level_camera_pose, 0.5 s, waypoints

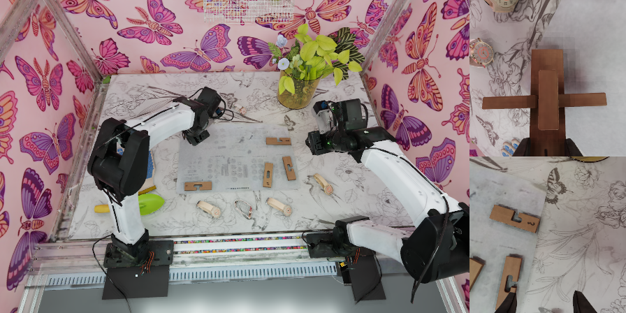R 259 684 438, -17 83 53, 96 0 30, 45. L -153 753 512, -29 87 39, 56 49 -67, 27. Camera 825, 1 88 48, 100 -1 0
R565671359483583553596500530045 L462688378471587539556549433027

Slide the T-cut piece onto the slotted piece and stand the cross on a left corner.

R565671359483583553596501530046 L462689378457583536551555434015
